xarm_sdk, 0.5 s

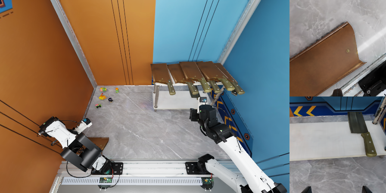R 281 -266 254, 85 -9 -52, -9 -100 3, 59. L 140 433 148, 17 -32 -93, -57 -80 17, 0. Camera -136 53 891, 64 1 -77, 0 -100 -1
right.set_servo_cartesian([280.7, -266.0, 254.4, 176.2, -58.9, -1.8])
right.set_gripper_position(523)
left.set_servo_cartesian([140.3, 433.5, 147.7, 169.7, -18.5, -32.3])
left.set_gripper_position(0)

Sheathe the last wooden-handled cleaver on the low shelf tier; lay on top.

right.set_servo_cartesian([344.4, -330.1, 171.5, 177.1, -59.8, -0.2])
right.set_gripper_position(534)
left.set_servo_cartesian([140.3, 433.4, 147.6, 169.6, -18.5, -32.2])
